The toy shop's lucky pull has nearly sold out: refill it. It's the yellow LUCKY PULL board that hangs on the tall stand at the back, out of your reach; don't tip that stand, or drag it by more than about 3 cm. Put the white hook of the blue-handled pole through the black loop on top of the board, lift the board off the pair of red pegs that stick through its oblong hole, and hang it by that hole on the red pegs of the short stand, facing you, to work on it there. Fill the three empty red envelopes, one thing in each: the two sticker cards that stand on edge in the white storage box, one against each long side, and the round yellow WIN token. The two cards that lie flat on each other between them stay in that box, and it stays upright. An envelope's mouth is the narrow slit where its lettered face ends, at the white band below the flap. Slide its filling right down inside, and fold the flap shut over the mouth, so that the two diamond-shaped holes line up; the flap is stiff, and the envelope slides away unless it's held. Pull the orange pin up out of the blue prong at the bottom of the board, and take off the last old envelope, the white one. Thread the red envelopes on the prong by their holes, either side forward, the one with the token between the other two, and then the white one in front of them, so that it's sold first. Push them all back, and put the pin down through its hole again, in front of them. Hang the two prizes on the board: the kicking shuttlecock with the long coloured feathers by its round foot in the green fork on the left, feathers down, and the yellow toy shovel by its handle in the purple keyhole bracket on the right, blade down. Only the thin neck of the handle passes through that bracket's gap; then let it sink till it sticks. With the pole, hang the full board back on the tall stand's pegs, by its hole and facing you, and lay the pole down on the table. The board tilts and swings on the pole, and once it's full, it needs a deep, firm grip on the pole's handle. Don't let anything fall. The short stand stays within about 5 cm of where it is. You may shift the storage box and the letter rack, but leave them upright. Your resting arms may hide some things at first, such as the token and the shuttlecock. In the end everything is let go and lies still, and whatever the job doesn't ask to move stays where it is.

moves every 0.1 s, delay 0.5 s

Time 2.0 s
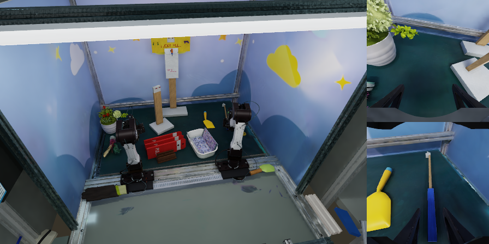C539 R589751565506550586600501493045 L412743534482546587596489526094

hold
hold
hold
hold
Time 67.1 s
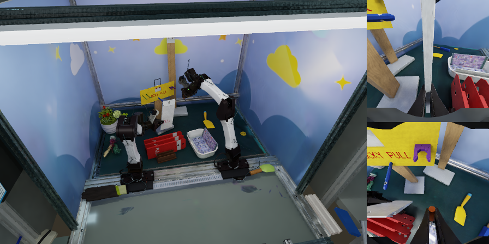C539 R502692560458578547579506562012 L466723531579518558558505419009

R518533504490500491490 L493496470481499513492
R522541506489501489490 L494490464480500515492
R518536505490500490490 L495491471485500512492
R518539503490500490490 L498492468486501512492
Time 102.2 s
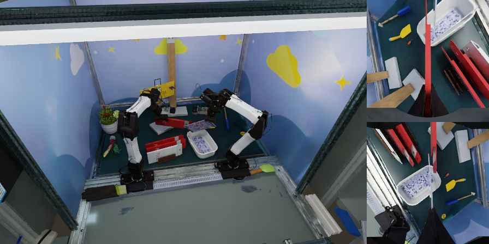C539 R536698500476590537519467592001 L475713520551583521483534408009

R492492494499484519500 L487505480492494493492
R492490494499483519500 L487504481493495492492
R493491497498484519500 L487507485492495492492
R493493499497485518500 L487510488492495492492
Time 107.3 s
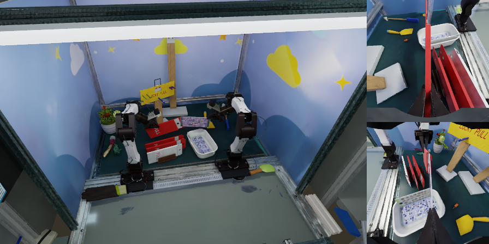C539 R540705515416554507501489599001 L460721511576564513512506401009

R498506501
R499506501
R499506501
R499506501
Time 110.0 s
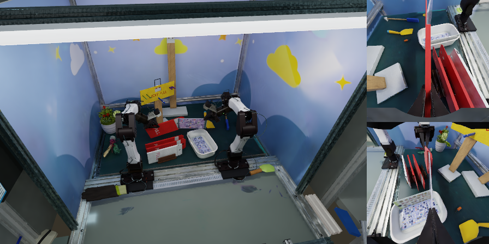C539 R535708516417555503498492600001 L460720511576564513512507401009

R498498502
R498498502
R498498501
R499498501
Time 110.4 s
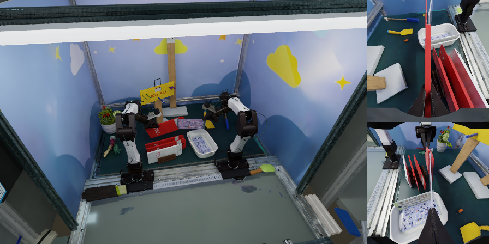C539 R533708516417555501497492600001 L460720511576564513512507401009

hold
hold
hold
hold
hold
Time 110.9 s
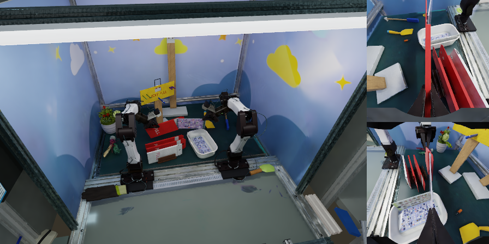C539 R533708516417555502496491600001 L460720511576564513512507401009

hold
R502502500
R504506500499500499500
R505508500498501497500
R504509500496501495500
R502504499497501492500
R500498498498501490500
R499494498499501487500
R499493497498501486500
R499493498498502486500
R499493498498502486500
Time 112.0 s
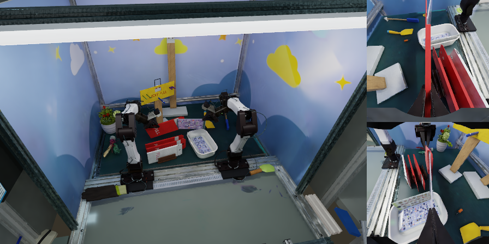C539 R533709517417556501497493600001 L460720511576564513512507401009

R499494498498502487500
R499495498498502487500
R498496498498502488500
R498495498498502488500
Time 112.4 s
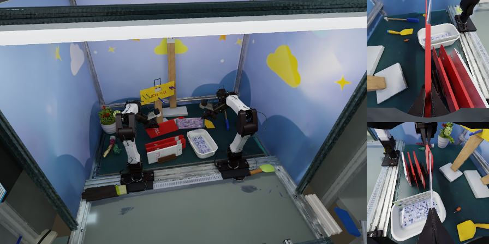C539 R531706517421562501495492600001 L460720511576564513512507401009

R496494500500501490500
R494493502501500491500
R497496502501501494500
R501500501500501495500
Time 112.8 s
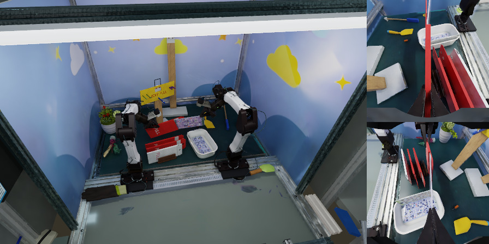C539 R528702517429570501493492599001 L460720511576564513512507401009

R504502500500502496500
R504502500500501497500
R503501500
R503501500
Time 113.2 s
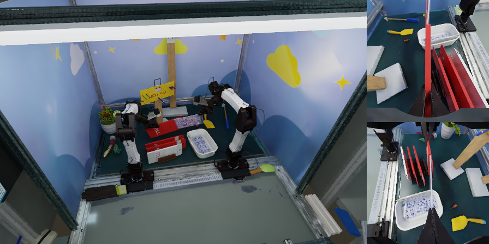C539 R525699517434575500491492599001 L460720511576564513512507401009

R503501500
R502501500
R502501500
R502502500
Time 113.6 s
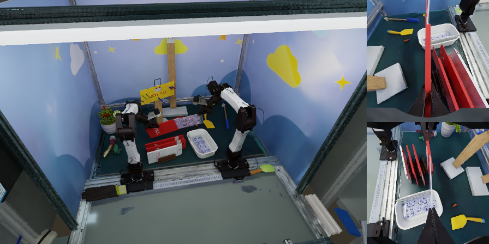C539 R525699517435576500492492599001 L460720511576564513512507401009

R502502500
R501502500
R501502500
R501502500
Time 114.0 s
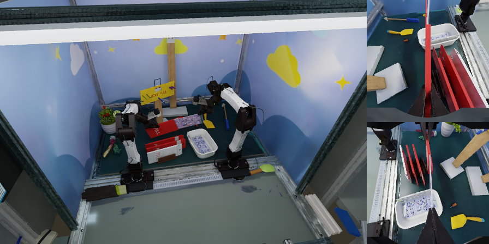C539 R525699517436577501492492599001 L460720511576564513512507401009

R501502500
R501502500
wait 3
R496500502500501499500
R491499503501501498500
R485498505
R482496507
R478499507501501500500
R475500506
R480500505
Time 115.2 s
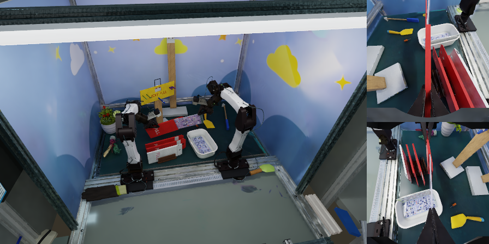C539 R525699517437577501491492599001 L460721511576564514512507401009

R481500506501501502500
R482499506
R481500505
R484500505501500502500
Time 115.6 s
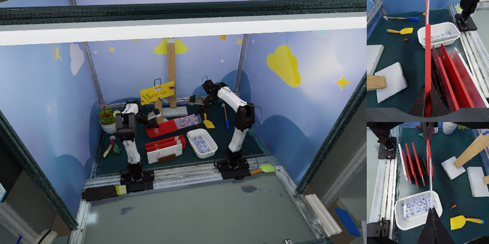C539 R520699517440580500490492599001 L460721511575564514512507401009

R487499504
R488500503500500501500
R488500501499499501500
R487501501
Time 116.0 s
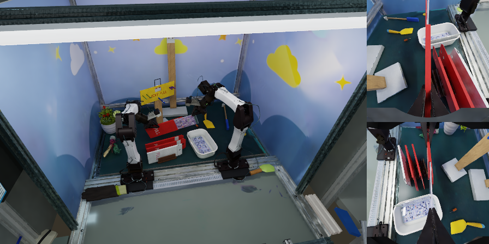C539 R515700517440580500489492599001 L460721511575564514512507401009

R488502500499499501500
R491501500
R493500501
R495500502
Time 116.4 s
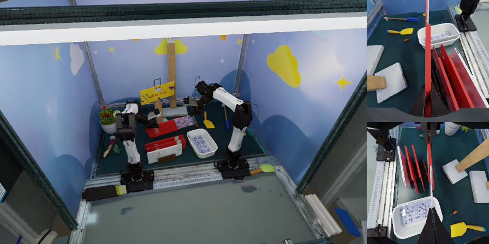C539 R512701517440580499488492599001 L460721511576564514512507401009

R496500502
R496500502
R496500502
R496499502
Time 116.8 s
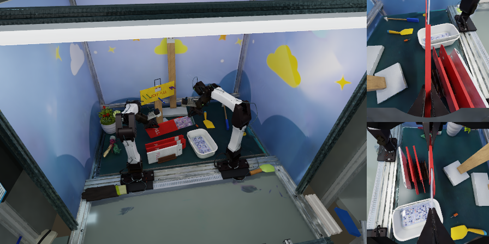C539 R509702516441581498486493599001 L460720511576564514512507401009

R497499501
R498499501
hold
hold
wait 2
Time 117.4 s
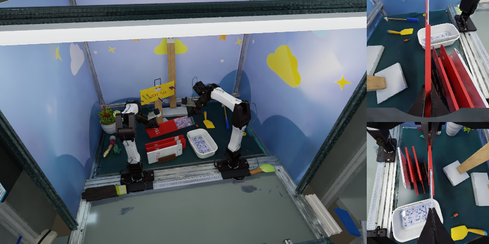C539 R509702517441580498487493599001 L460720511576564514512507401009

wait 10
L497502498498499506508
L495503497496498512500
L494504497496497516500
L493505497496497519500
L492508496495497520500
L491509496495496521500
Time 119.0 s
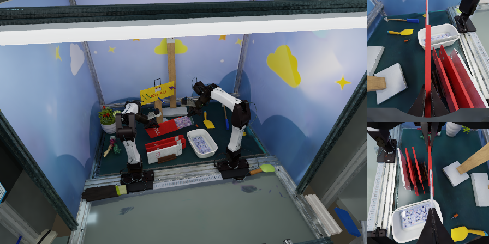C539 R508702517440580498487493599001 L460720511576563514512507401009

L489510496495496522500
L489510496496496522500
L489509497496496523500
L489508497497496523500
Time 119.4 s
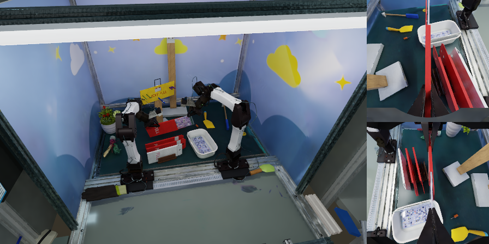C539 R508702517440580497487494599001 L460719511571569513512506401009

R499499500 L489507498497497522500
R499499500 L490507498497497521500
R499499501 L493506500498499518500
L496506502499500515500
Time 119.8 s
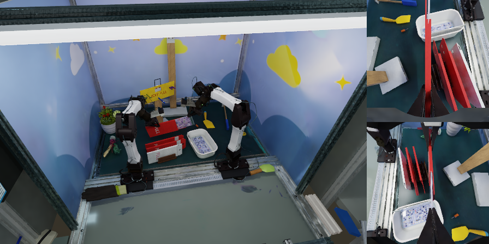C539 R509702516441580497487494599001 L460719511561578512512505401009

L496506502500501511500
L496506502500500509500
L495506502500499507500
L494506502500499507500
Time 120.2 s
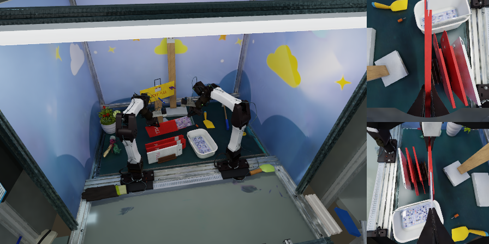C539 R508702516440580497487494599001 L460719510548587511513505401009

L494506502500499507500
L494506502500500507500
L494506501500500506500
L495506501500500505500
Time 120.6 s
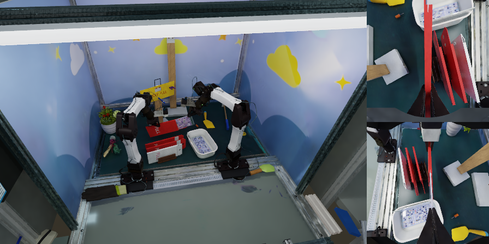C539 R508702517440580497487494599001 L460719510544589511512506401009

L495506500499499504500
L495505500499499504500
L495505499499499503500
L496504499
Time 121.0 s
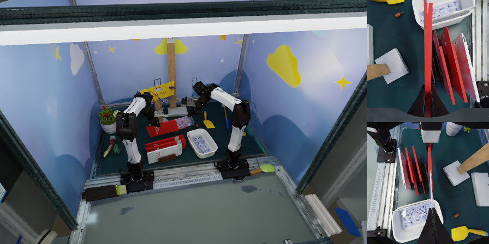C539 R509702517441580497487494599001 L460719511542590511512507401009

L497503499
L498503498
L499502498
L499502498
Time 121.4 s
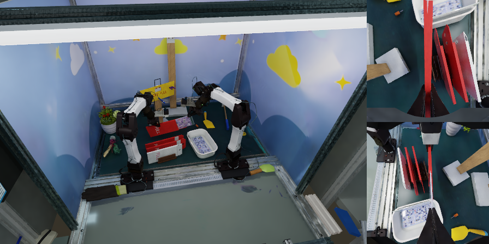C539 R509702517441580498487493599001 L460719511540591511511507401009

L500502498
L500502498
hold
hold
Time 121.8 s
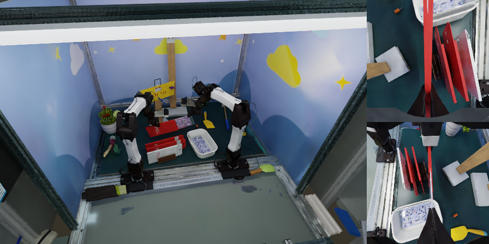C539 R508702517440580498487493599001 L459720511539591512512508401009

hold
hold
hold
hold
hold
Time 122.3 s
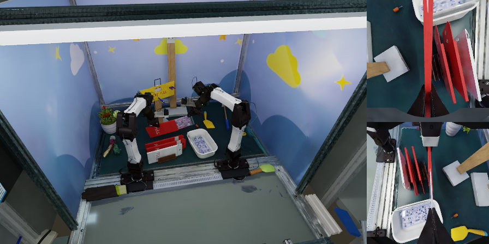C539 R508702517440580498487493599001 L459720511538592511512507401009

hold
R500499499499500500516 L500499500500501500490
R500499499499500500516
R500499499500500500512
R502501501 L503497501
R503501501 L504496502
R503501501 L504496502
R504487496503501497500 L512493508507500494492
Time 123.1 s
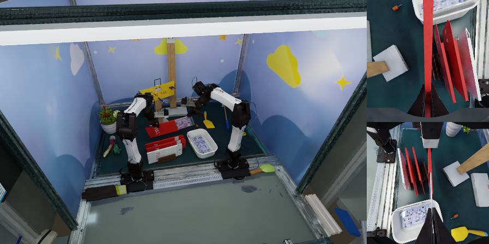C539 R508702517440580497487493599010 L459721510537592510512506401009

R506473491505500497500 L519490514512500490492
R506475491505500497500 L518491514511500490492
R509478495506500501500 L525488512514500488492
R511483499506499504500 L530486510516501487492
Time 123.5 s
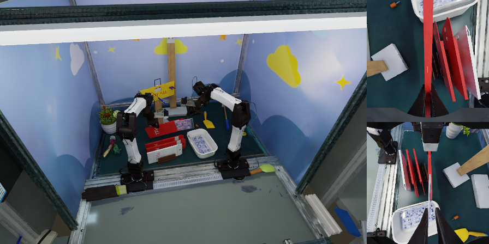C539 R508702516439579497486494599016 L458721510536593510512506401009

R511483505508498507500 L536486507517502484492
R511481508510497510500 L539483508518503482492
R511488509509496510506 L540482510517503479492
R509498508507495509506 L540481511516503477492
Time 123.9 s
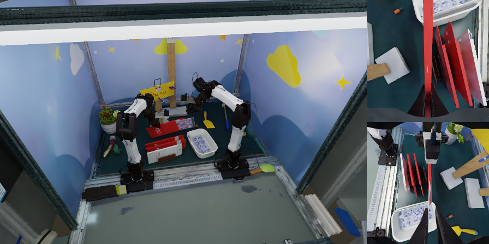C539 R507693515437578501485487598016 L461722512540591514511510401009

R506506510502494506506 L536481513513503476492
R504509514499494504500 L533481515511503475492
R500506517496494504505 L529480516509504474492
R497505520493494504500 L526480515507504473492
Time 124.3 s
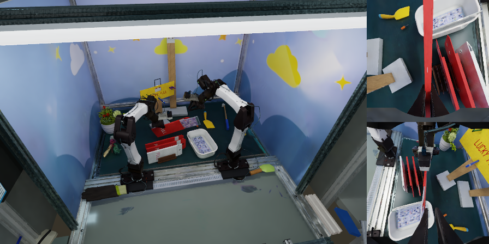C539 R510687516432573507486477596017 L469722511550584522509520402009

R493498519491494504500 L521481515505504473492
R491493516490494505500 L516484517503504473492
R488492514488495505505 L511486518501504474492
R486495514485496505505 L508486518501504474492
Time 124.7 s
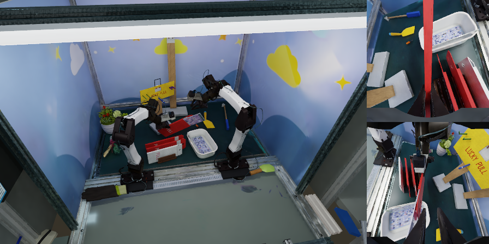C539 R514686519427568507484473595024 L478723513565572526511525404009

R484499517484497505506 L506486517501505474492
R483502518483498505500 L504487516501505475492
R480504520484499506500 L502488515501506475492
R477503522485500507500 L501489515502507476492
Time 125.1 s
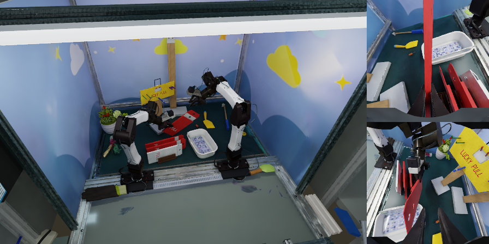C539 R511684526424565502481476595027 L483722515578558525514523404009

R476506523486501508500 L499492514502507476492
R476509523486502508500 L498493513503507478492
R483509517489502506500 L499490508504506483492
R486509514490502506500 L499492506504506486492
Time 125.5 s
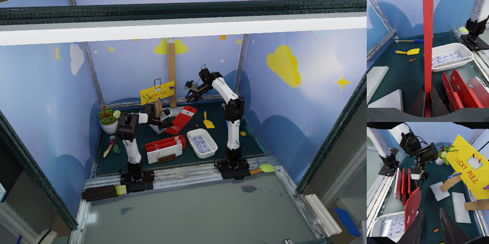C539 R506681533420559494479482596034 L484724520589541522517515403009

R489508511492502505500 L498494505504506488492
R489510510492502505500 L497501504502505489492
R492515508491502503500 L497503503501504492492
R494515507492502501500 L498499502502503494492
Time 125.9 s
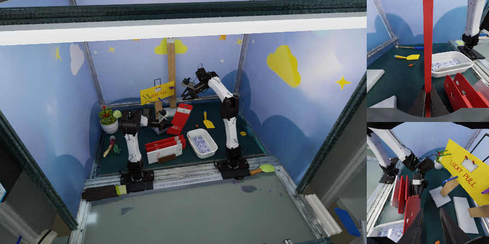C539 R498682541415552488481491598034 L483728525596521517516505401009

R495513506494502500500 L499496502503502496492
R496512505495501500500 L498498502502501497492
R496515504494501499500 L498502501500501498492
R496516504494501499500 L498504501
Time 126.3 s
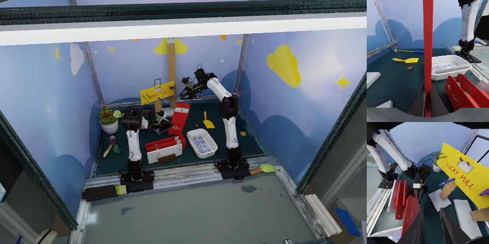C539 R496682543412547487483495598034 L483731527599511513513501401009

R496515503494501499500 L498503501500501498492
R497514503494501499500 L498500501
R497512502495500499500 L498498501
R497511501495500499500 L498496501
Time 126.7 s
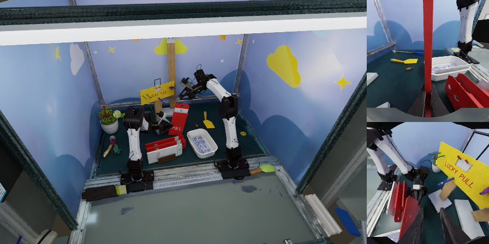C539 R495684545412545488485496599034 L483732528599508511511500401009

R498512501495500499500 L498496501
R498512501495500499500 L498498500
R498511501496500499500
R498508501497500499500
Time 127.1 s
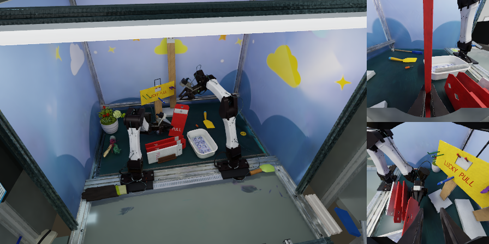C539 R494685545412545488486498599034 L483734528599507510511497401009

R498506501
R499503500
hold
hold
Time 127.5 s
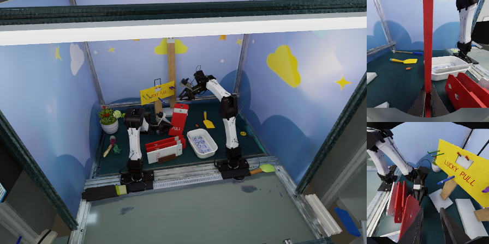C539 R494686545412545487486500599034 L483733528599506510510499401009

hold
hold
hold
hold
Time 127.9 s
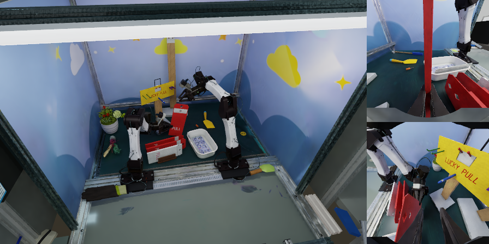C539 R494688546412546486486502599034 L483733528599506510510500401009

hold
R499501496501501499500
R497503492502502498500
R498503484502502498500
R501495479505502499500
R505486478507503501500
R505483479508503502500
R504489481507503502500
R502495481506502502500 L500501502
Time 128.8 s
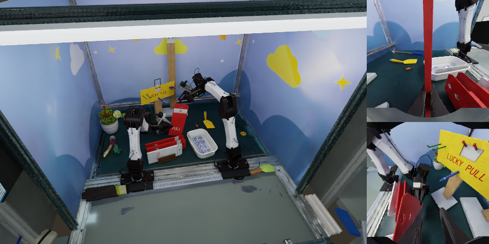C539 R493691545413546485485505599034 L483733528599506510510500401009

R500503484505502501500 L500501503
R499509487504501501500 L500500503
R498514490502500499500 L500499504
R498518493499500498500 L500498504
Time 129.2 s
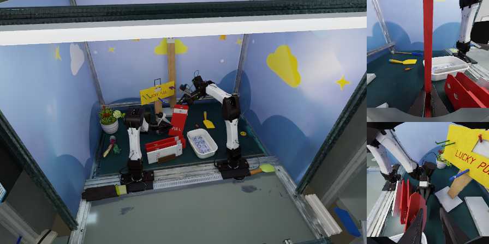C539 R493693537413547485486505599034 L483733527599506509509500400009

R498517497499500497500 L500497503
R500512502 L500496501
R500507507 L500495500
R499507509 L501495499503501500492
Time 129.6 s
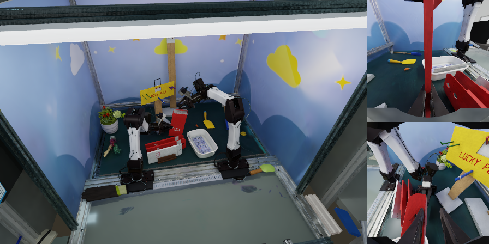C539 R493695532412546488486500599034 L483733527599506509509500400009

R499507511 L501495499503501500492
R499507512 L501495499503501500492
R498506513501501499500 L501495499503501500492
R498502512 L501495500503501500492
